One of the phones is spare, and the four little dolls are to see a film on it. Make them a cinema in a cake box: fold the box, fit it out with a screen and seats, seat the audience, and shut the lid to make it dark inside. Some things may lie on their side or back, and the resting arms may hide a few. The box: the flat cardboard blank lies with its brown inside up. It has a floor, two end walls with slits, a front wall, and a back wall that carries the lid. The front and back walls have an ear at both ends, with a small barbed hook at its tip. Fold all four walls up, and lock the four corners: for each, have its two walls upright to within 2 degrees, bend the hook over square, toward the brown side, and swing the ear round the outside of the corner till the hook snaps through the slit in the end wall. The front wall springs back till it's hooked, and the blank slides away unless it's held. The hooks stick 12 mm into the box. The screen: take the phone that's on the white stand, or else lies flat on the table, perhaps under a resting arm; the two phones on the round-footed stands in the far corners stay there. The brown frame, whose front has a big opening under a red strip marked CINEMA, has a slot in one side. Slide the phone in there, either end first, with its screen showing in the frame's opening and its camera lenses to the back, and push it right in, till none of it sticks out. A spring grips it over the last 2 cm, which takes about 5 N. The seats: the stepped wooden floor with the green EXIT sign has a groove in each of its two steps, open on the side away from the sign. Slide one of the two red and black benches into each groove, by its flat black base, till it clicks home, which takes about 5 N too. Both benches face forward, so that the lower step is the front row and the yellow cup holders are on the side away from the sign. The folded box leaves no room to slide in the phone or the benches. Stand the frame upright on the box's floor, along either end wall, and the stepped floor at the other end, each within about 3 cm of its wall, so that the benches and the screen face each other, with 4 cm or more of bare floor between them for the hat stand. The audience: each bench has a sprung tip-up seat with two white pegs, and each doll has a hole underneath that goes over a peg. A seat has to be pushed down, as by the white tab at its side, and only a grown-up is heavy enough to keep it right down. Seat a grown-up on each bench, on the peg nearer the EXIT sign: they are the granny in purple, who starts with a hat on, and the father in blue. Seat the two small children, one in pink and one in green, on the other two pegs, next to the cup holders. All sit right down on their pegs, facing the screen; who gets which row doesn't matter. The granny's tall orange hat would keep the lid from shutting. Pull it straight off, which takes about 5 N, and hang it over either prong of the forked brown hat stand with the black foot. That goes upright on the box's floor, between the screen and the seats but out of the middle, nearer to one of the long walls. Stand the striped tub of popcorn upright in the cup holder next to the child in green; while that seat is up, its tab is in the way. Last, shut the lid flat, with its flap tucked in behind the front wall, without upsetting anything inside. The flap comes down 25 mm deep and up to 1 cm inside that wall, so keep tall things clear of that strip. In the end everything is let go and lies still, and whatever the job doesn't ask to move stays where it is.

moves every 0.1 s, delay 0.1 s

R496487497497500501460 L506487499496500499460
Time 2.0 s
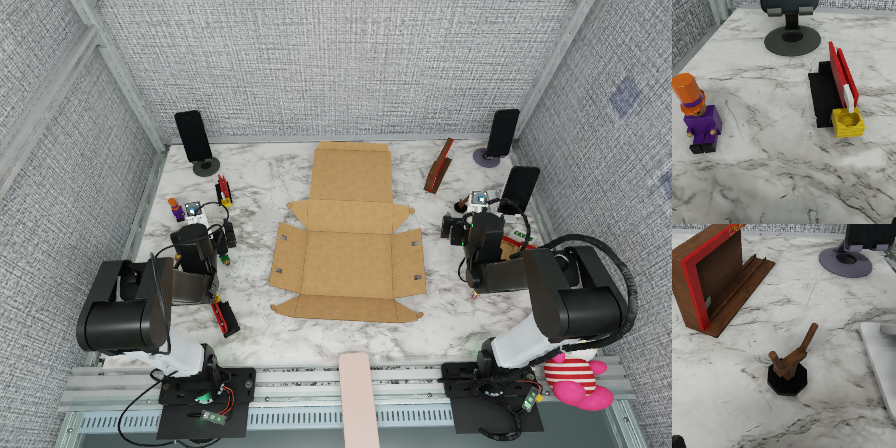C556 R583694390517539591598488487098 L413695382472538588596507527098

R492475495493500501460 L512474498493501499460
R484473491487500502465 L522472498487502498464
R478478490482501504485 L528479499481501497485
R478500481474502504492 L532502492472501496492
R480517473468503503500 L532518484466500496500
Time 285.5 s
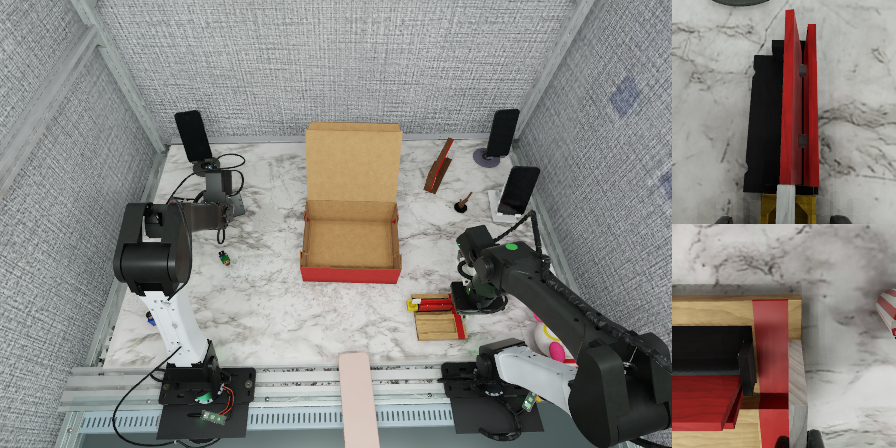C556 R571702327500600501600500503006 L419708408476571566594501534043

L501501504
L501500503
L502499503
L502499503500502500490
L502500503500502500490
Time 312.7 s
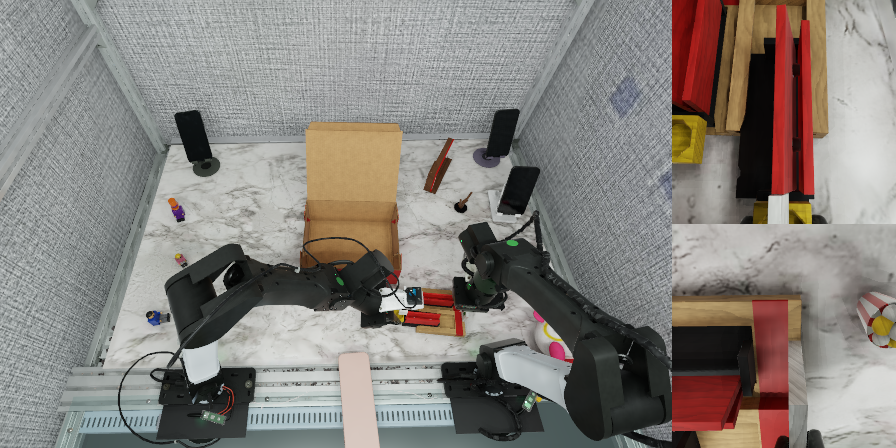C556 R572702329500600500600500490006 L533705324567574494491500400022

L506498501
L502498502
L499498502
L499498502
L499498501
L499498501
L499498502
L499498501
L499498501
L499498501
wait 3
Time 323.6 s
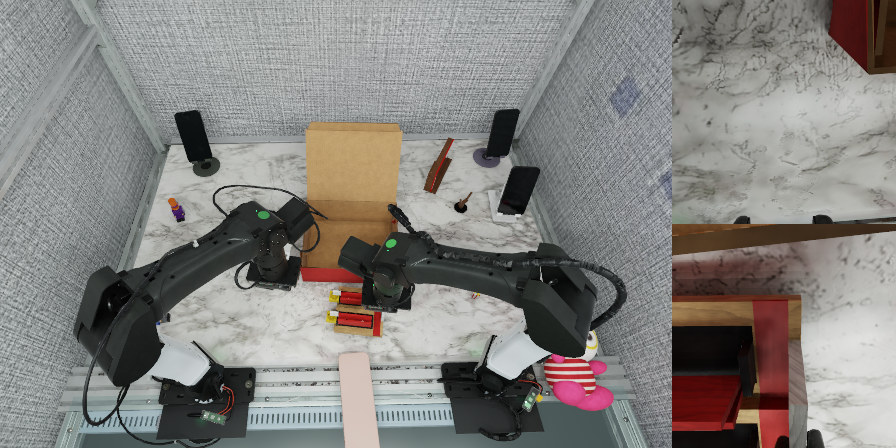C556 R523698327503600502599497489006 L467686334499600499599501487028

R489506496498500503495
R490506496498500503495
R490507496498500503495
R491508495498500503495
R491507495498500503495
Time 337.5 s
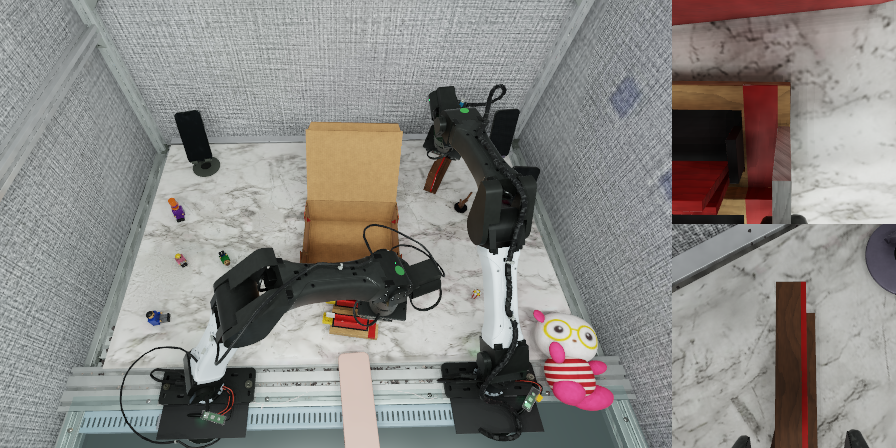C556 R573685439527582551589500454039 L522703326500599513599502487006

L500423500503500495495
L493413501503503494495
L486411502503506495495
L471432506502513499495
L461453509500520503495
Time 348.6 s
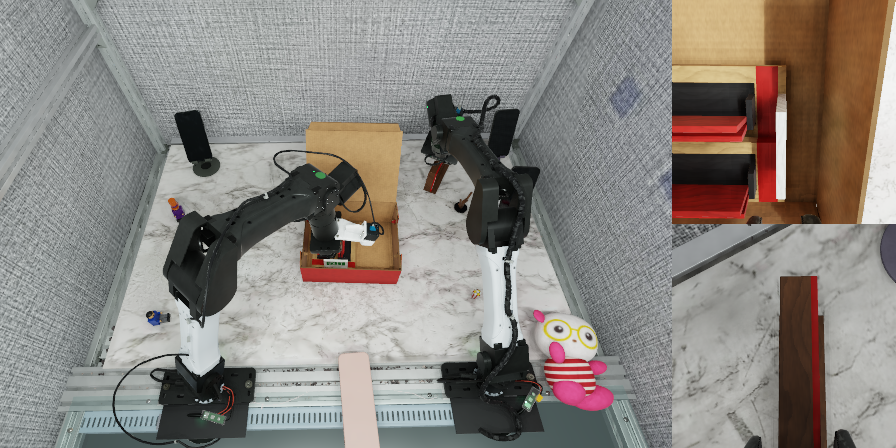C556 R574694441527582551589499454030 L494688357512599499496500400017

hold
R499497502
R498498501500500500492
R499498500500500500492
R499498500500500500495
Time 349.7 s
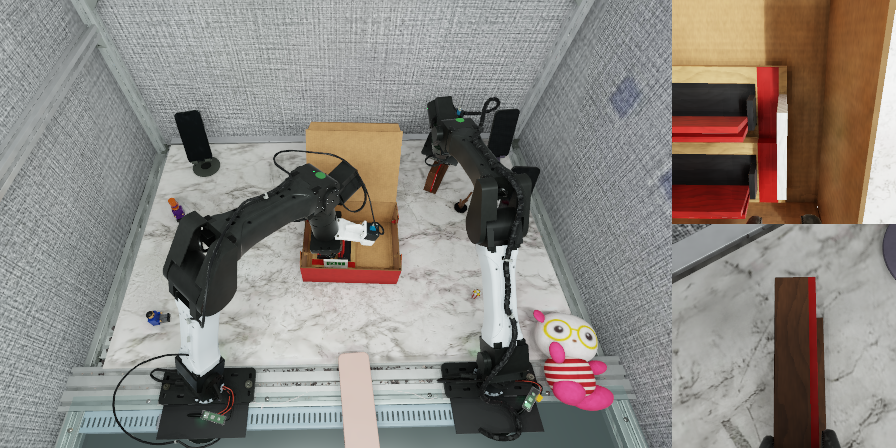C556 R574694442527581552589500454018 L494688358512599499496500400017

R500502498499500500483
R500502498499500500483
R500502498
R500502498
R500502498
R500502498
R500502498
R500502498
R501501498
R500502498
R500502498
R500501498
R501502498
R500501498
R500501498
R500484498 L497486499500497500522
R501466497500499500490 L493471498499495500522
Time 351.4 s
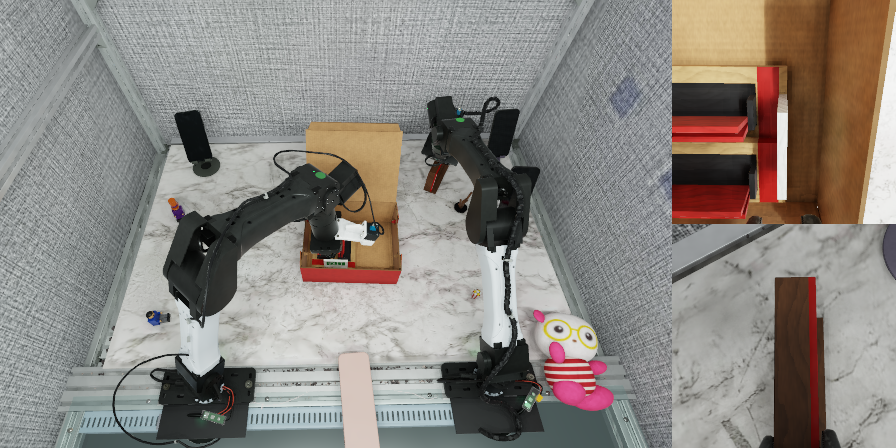C556 R574693442527582551589500454018 L494688358512599500496500400022

R500452498503498500490 L483473495498489501512
R499442503508497500490 L473483491497483502500
R500448504509496500490 L469494488495482503500
R500439505512496501490 L467499486494480503500
R500426507515495501490 L467502486494479503500
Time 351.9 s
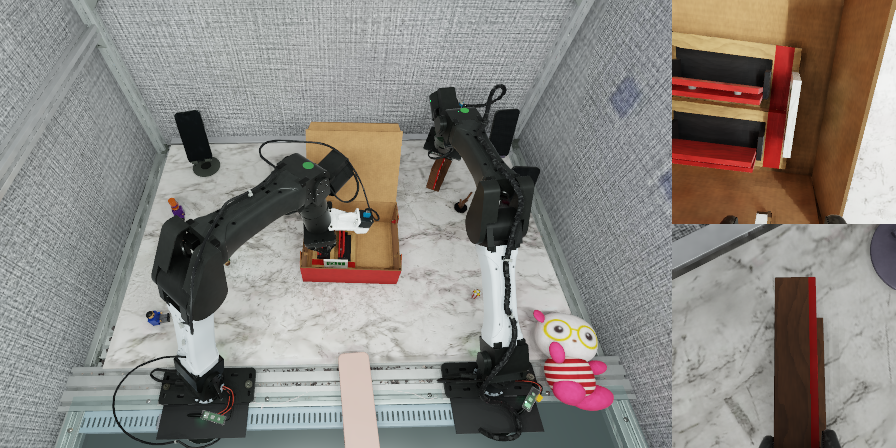C556 R574687439525584548590498456018 L490680358513599502510501400038

R501426509516496501490 L473503487495484503500
R502426509517497502490 L479502489496487502500
R503424507517497502490 L478501490497485502500
R503421506517497501490 L471503488496481503500
R503429507516497501490 L475502490497484502500
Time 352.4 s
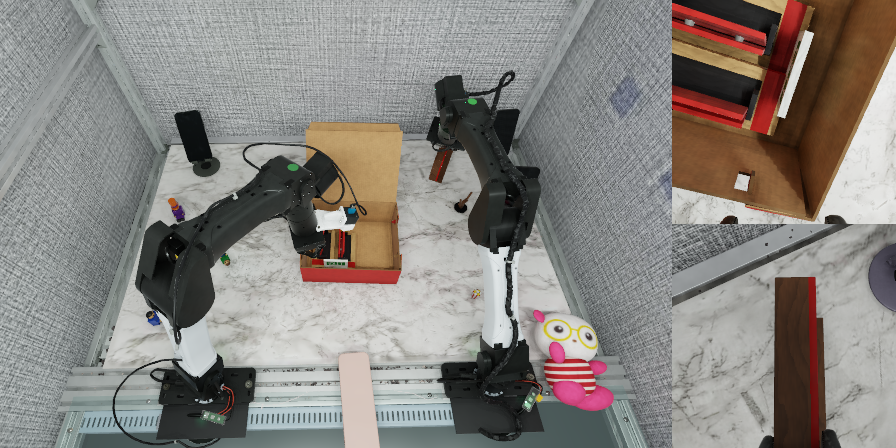C556 R573676440522581554592501461018 L482680356511599501528498404038

R503435506516498501490 L480501492497487502500
R503450504512499501490 L477502490497484502500
R504456504511499501490 L468504487496479502500
R504458505511500501490 L460503485495474503500
R504463505511500501490 L459501487496473503500
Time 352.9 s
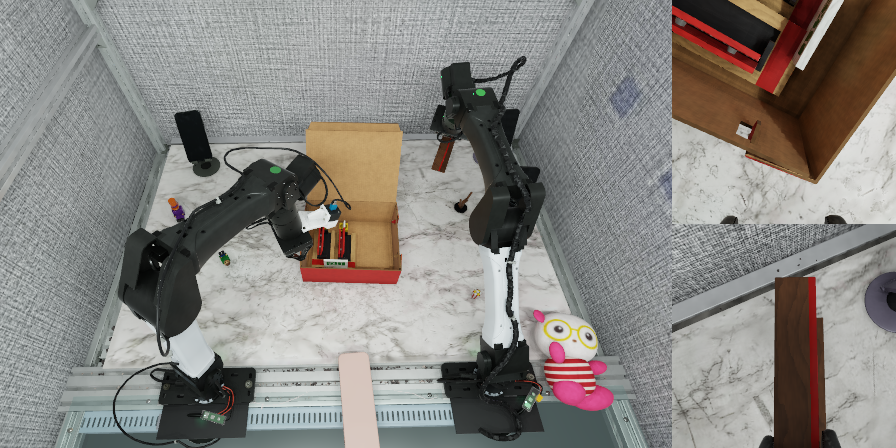C556 R573668440521579558593503463018 L473681354509600501547496412038

R496464493510499501490 L462502486496473503500
R488464480509497500490 L463504484495474503500
R486465480509497500490 L471505485495480503500
R480463480511496501490 L471504485495480503500
R476468481511496501490 L470505484495478503500
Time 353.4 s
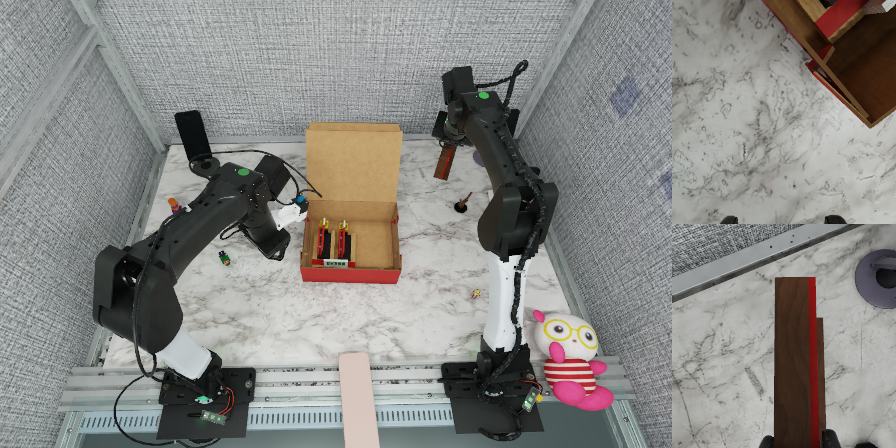C556 R571664431519580557594502466018 L461680352508600502573496432038

R482477484508497501490 L473505484495481503500
R482478482507498501490 L471504484495480503500
R482478479507498501490 L470505483495479502500
R486480481507499501490 L473506484495482502500
R483477478507499501490 L472505483495481503500
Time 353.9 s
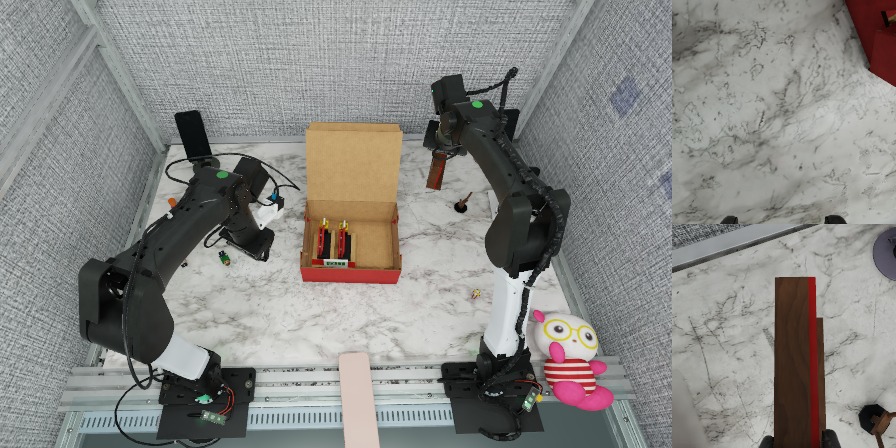C556 R563665421516581556596501471018 L452680351506600503587496450038

R482477476508499501490 L472505483495480503500
R486480480507500501490 L475506483495483503500
R485482477506500501490 L472505482495481502500
R484482476506500501490 L471505482495480502500
R488486479505501500490 L475505483495482502500
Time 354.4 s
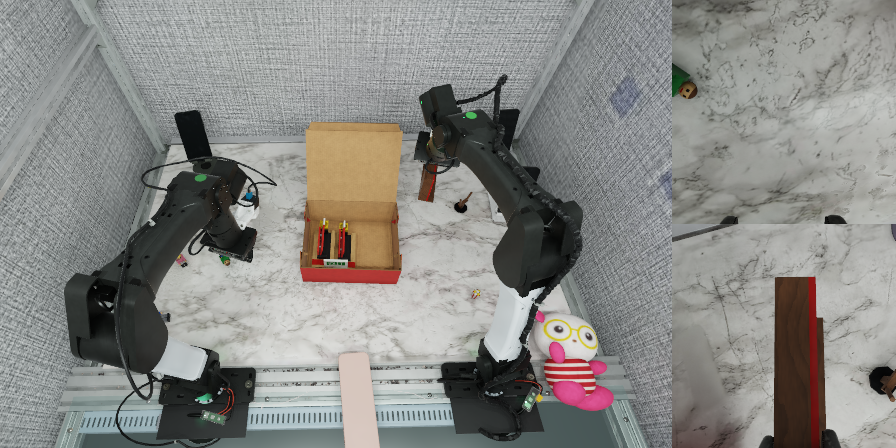C556 R556663410513582556597501477018 L443680349504600503596497471038

R485485476505500500490 L475506482494481502500
R485486473504500500490 L473506481494480502500
R490488476503500500490 L476507482494483502500
R488488473503500500490 L475506481495481502500
R487489470503500500490 L474506481495480502500
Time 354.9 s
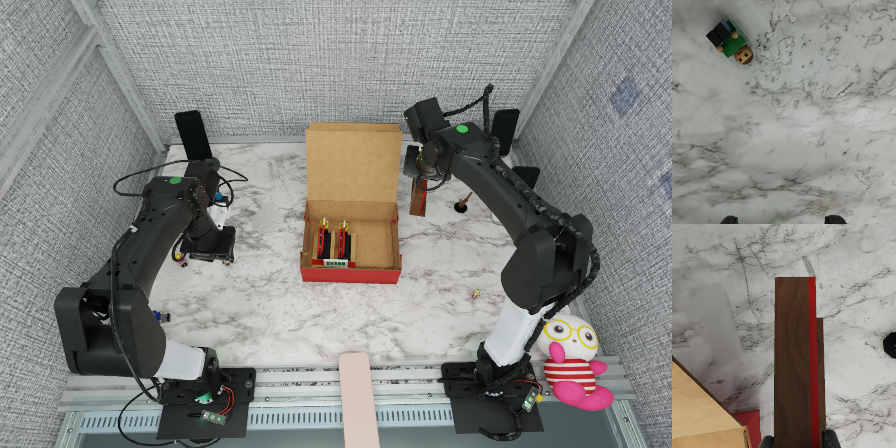C556 R548661399510583555598500482018 L433680348502600503600498495038

R491491474 L478506481495483501500
R488491471502500500490 L476506481495482501500
R488491470502500500490 L475506481495480501500
R492493475 L479506482495483501500
R488493472502500500490 L488506484495489501500
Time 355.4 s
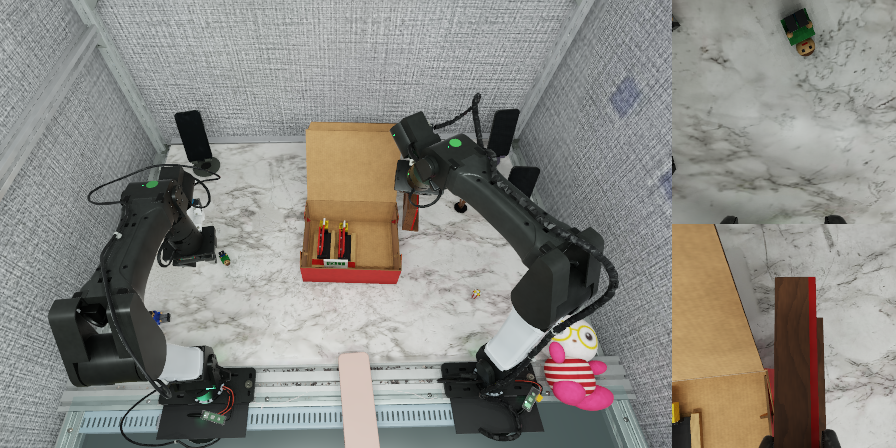C556 R540661386506584554599500488018 L422679346500600504598499521038

R488493470502501500490 L497506486495495500500
R491494475 L499506486495497500500
R490493471501501500490 L499506486495498500500
R490494470501501500490 L499506486495498500500
R493495475 L499506486495498500500
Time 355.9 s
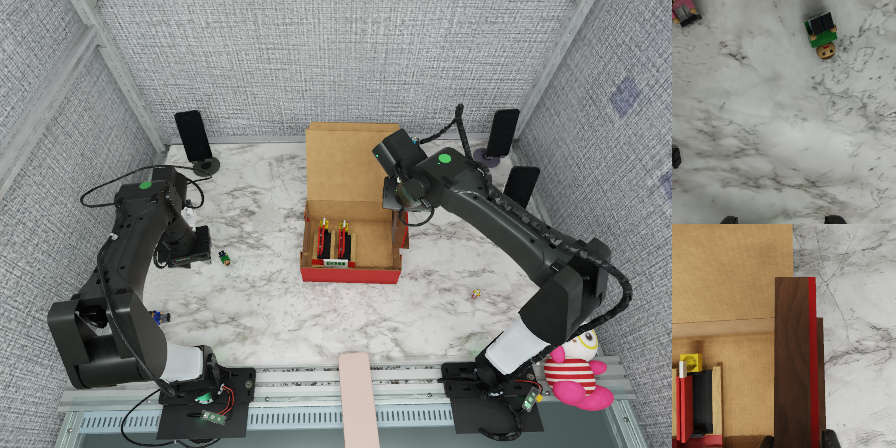C556 R533660376504585552600500492018 L422680346500600503597499524038

R498495484 L499505489496498500500
R505495496503504499490 L500503493
R507495501503504499490 L500501497
R507495502504504499490
R494494494504502500490
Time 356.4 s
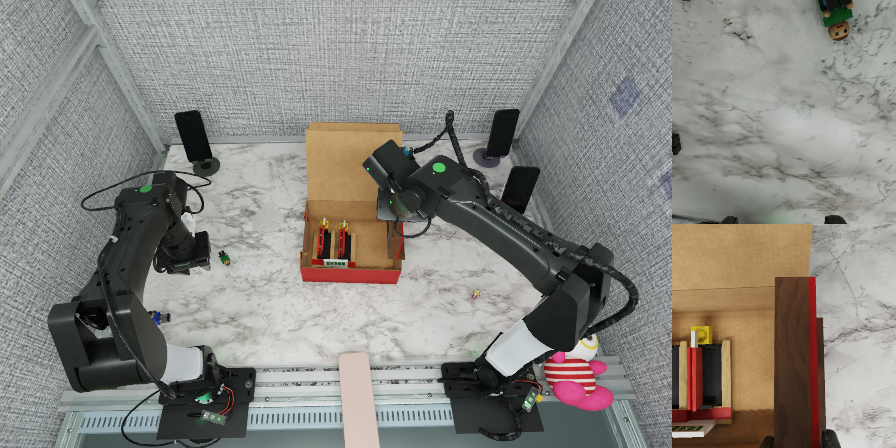C556 R530660370503586551600500494018 L421681343500600499597500526038

R481494485504500501490
R480494485504499501490
R475495482503499502490
R474495483503500502490
R479494488504501501490
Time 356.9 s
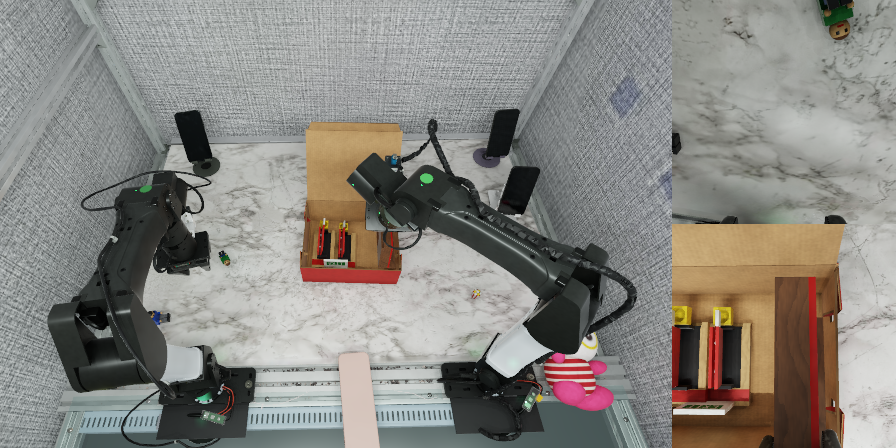C556 R522660362501586552600501498018 L421681342500600499597501526038

R473494486504500502490
R470496486503500502490
R475497490503501501490
R471497487503500501490
R470497485503500501490
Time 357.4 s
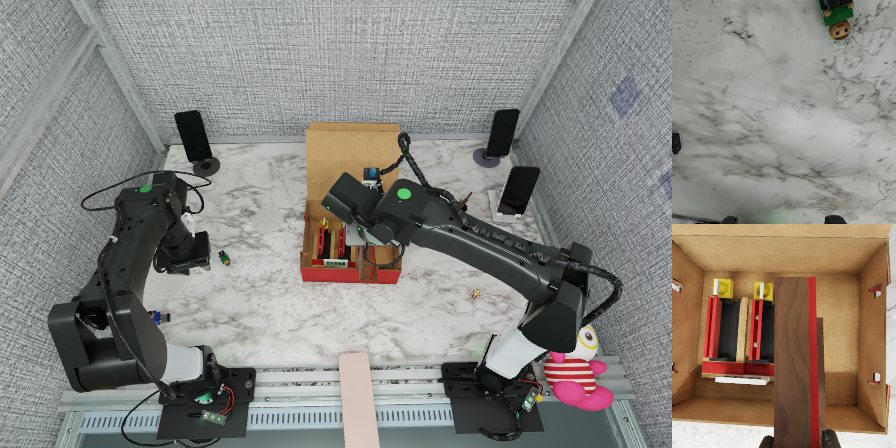C556 R512660356496585553600503502018 L421681342500600499597501526038

R475496488504500501490
R472497485503500501490
R471497485503500501490
R475496490504501501490
R472497485504499501490
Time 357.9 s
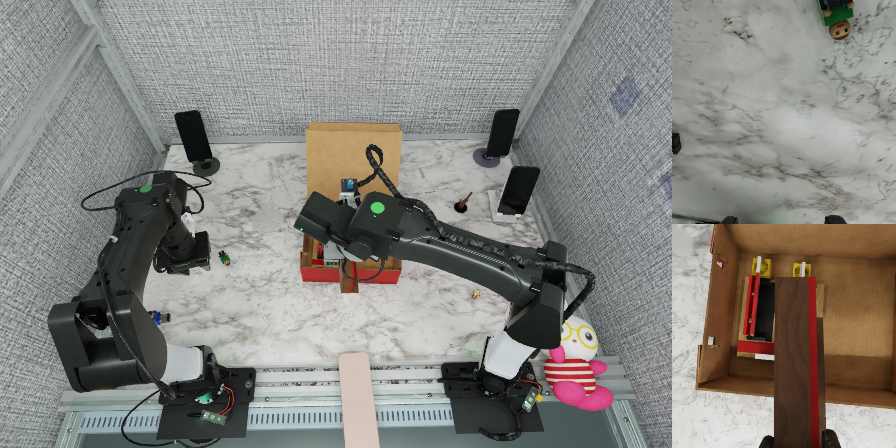C556 R501659348493584553600504507018 L421681342500600499597501526038

R472498484504500501490
R475497488504500501490
R472498486504500501490
R471498484504499501490
R475497488504500501490
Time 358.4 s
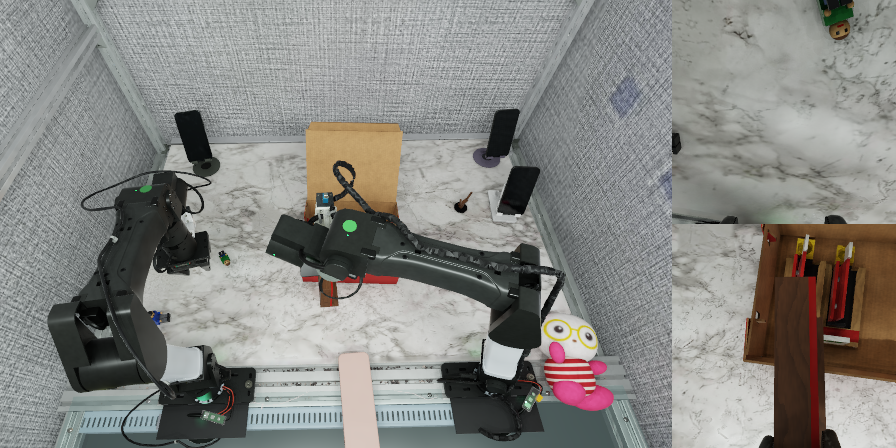C556 R490659341489584554599506511018 L421681342500600499597501526038

R472498484504499501490
R471499484504499500490
R476498488504500500490
R474500484504499500490
R473500483504499500490
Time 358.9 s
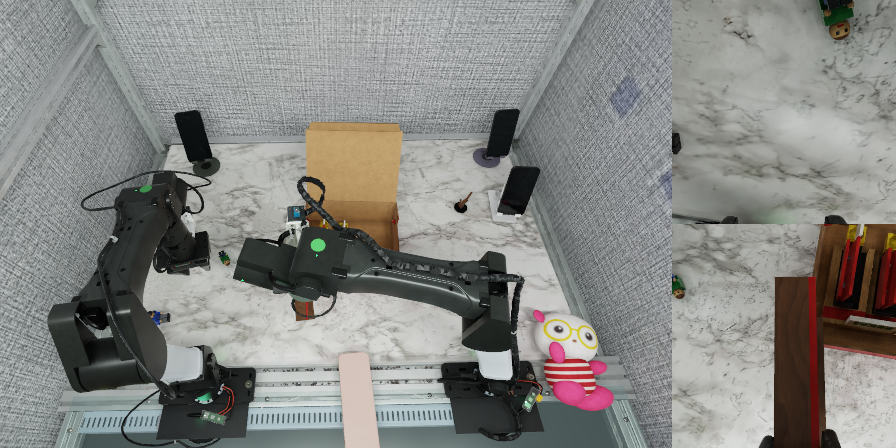C556 R478659333485583554598508516018 L421681342500600499597501526038

R476498487504500500490
R486500493504501500490
R497502501503502498490
R502500505504502498490
R500500505504502499490
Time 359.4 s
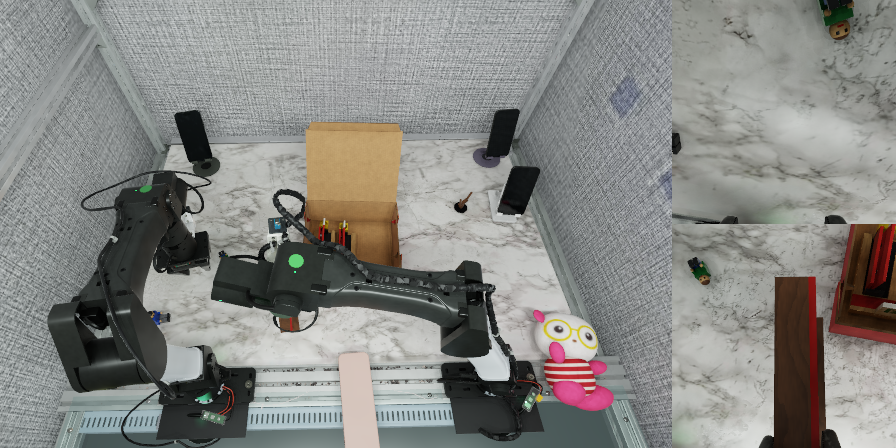C556 R471659328483582554598509518018 L421681342500600499597501526038

R499509505504501499490
R499519505503500498490
R498529505503499498490
R497526504502498499490
R494520503502497502490
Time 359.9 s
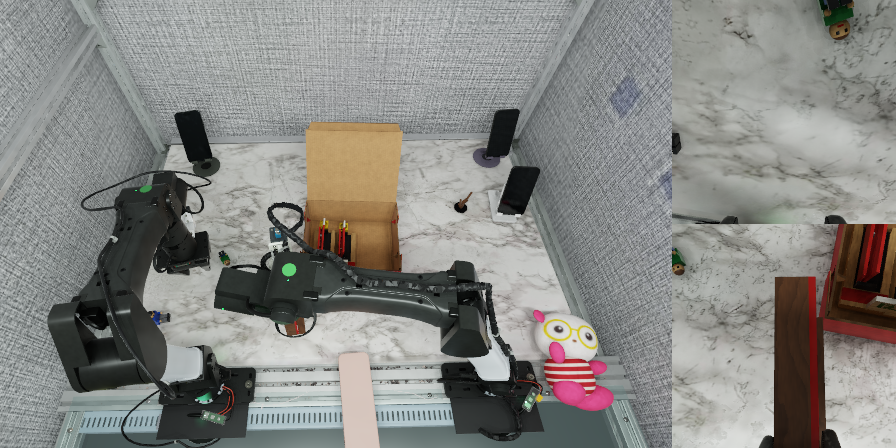C556 R473670328489583555598501518018 L421681342500600499597501526038

R493514503502496504490
R494515503502496504490
R494515503502495504490
R493514503502496504490
R493511503502496504490
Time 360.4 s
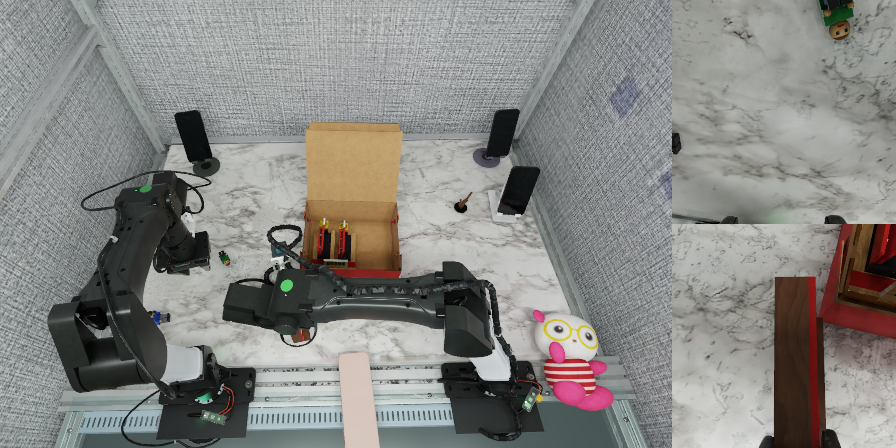C556 R473682328489583555598498522018 L421681342500600499597501526038

R493507503502497504490
R494501503501497504490
R495500503501498503490
R496500503501498503490
R497502503501498502490
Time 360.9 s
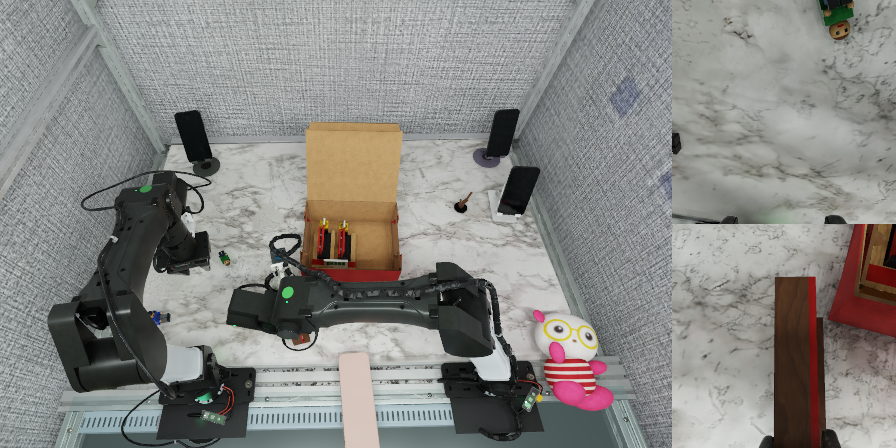C556 R471686329487582555597499524018 L421681342500600499597501526038

R498504502
R498504502501498501490
R498505502
R499504502
R498501502
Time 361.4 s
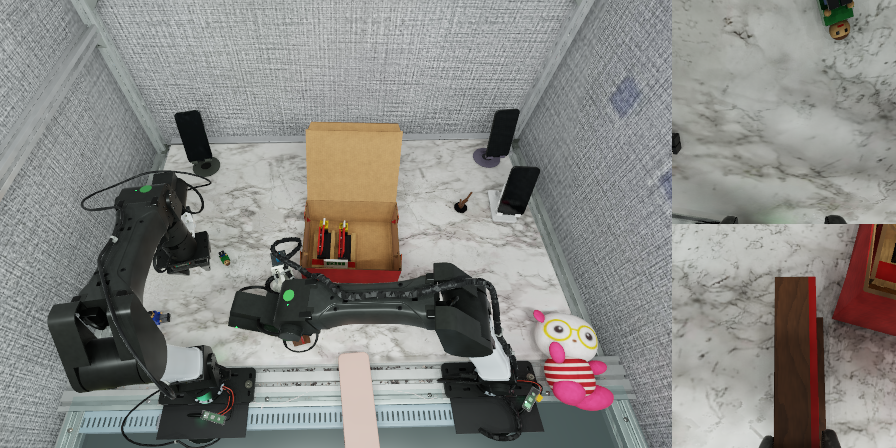C556 R471688329487582555597499525018 L421681342500600499597501526038

R498499502
R498499502
R499499502
R499499502
R500499502
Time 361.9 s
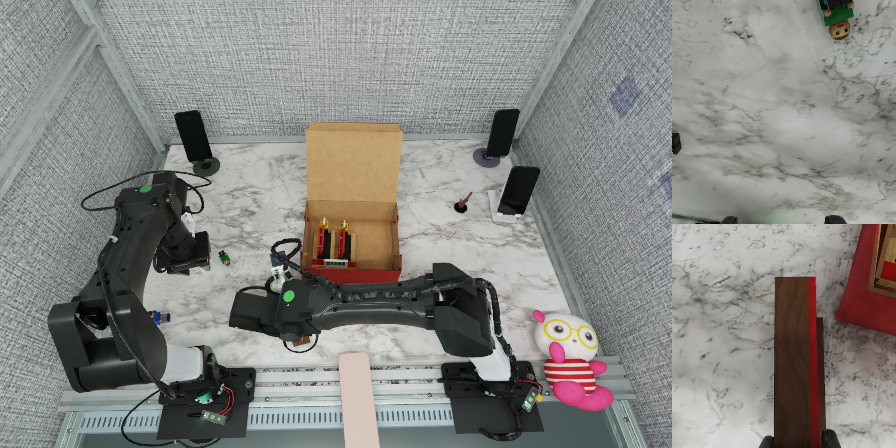C556 R471689329486582555597499526018 L421681342500600499597501526038

R500498502
R500497501
R500497501
R500497500
R500498500
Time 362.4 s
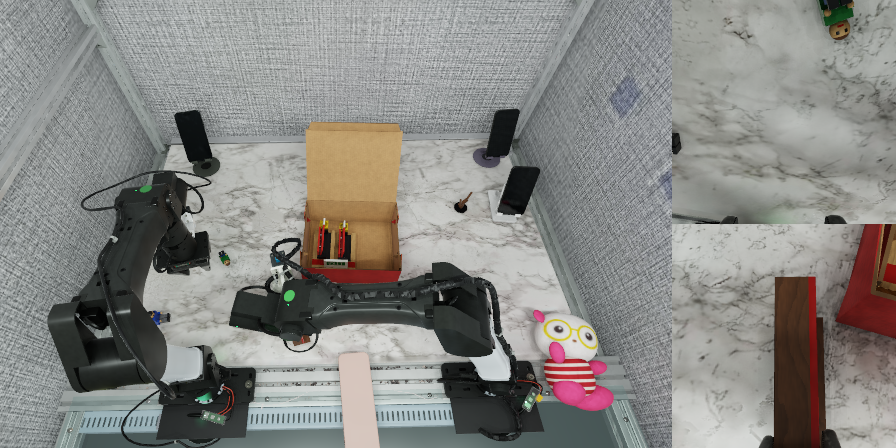C556 R471689329486582555596499526018 L421681342500600499597501526038

R500497500
R500498500
R500502501
R500506501
R500509501499500501490
R499509502
R498507501
R497506500
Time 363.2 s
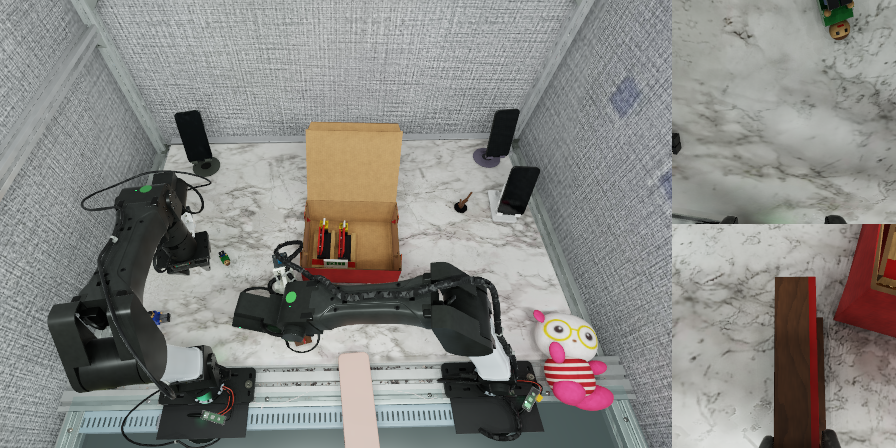C556 R472692330486582555597499526018 L421681342500600499597501526038

R497508499
R497508499
R497506499
R497504499
R498504498
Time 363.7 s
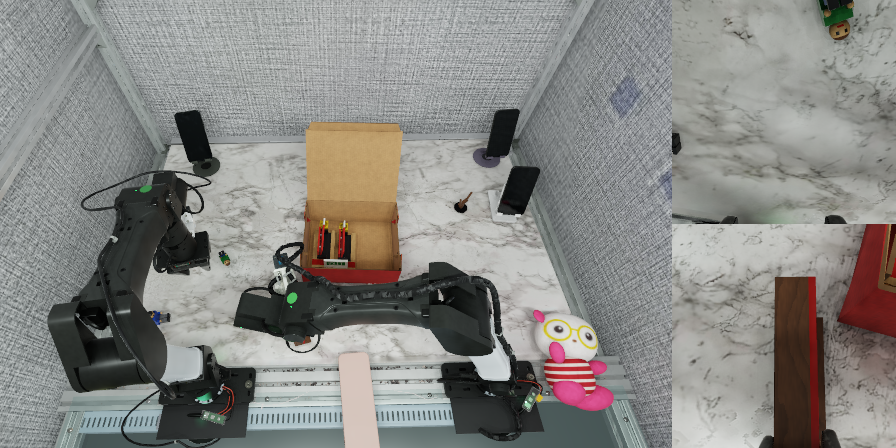C556 R471693330485582556597500526018 L421681342500600499597501526038

R499505498
R499505499
R499504499
R500505498
R500504498
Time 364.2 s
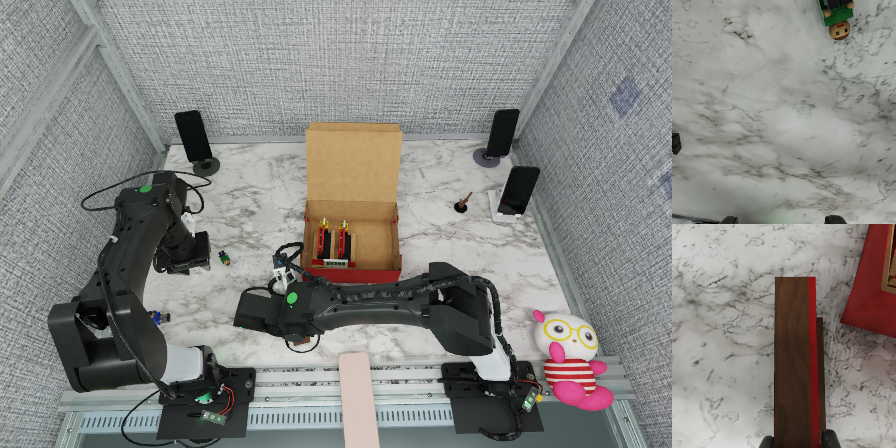C556 R471693330484582556597501526018 L421681342500600499597501526038

R500504499
R500504499
R500504499
R500503500
R500503500
R500503500
R500503500
R500503500
R500503500
R500502500
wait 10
R501501499500500499517
R501501499499500499517
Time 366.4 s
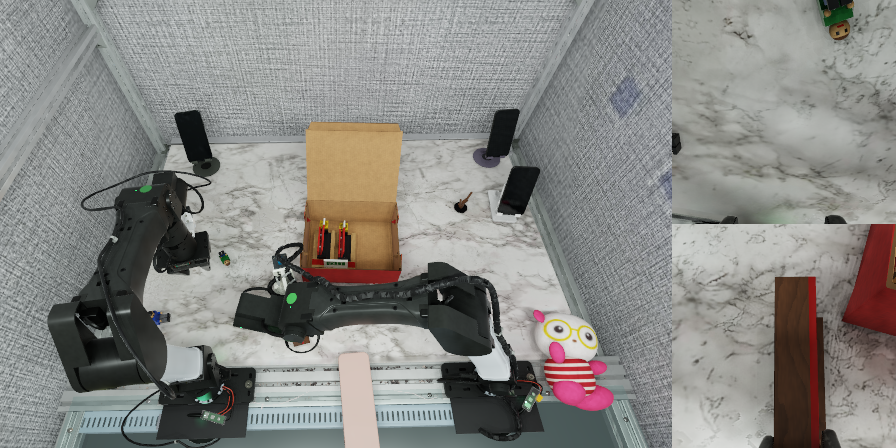C556 R471694330484582555597501526019 L421681343500600499597501526038

R501501499499500499514
R500495499
R499492500
R499491501
R499477501
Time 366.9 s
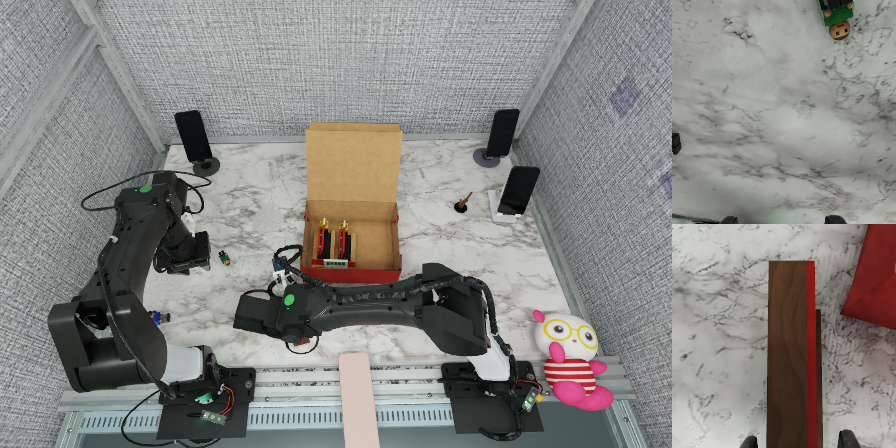C556 R471696330487583554596498526033 L421681343500600499597501526038

R499463500
R499464501
R516468504501501502500
R533475508
R539477509502502500500
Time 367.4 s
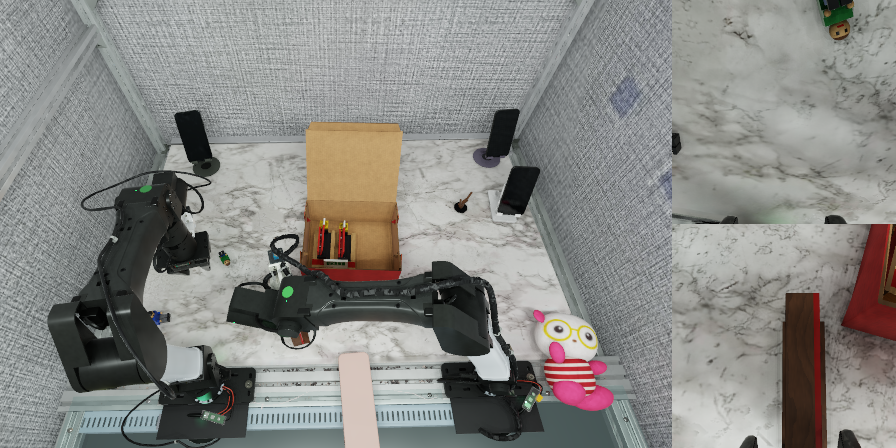C556 R471687330485583554597500526033 L421681343500600499597501526038

R542482511502502500500
R542489512503502500500
R546496513503502499500
R534496512503501501500
R532494512504501502500 L513501497
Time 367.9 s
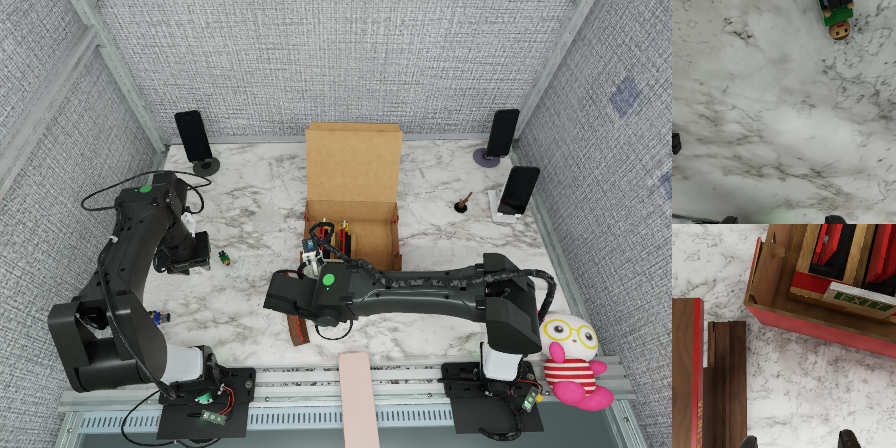C556 R489683333489583555597498523033 L421681343500600499597501526038

R533493512504501503500 L526502494
R540494514504502502500 L536503491
R532494513504502502500 L530502490
R531494513505501502540 L528502490500497500500
R534496512505501502540 L530503489499496500500
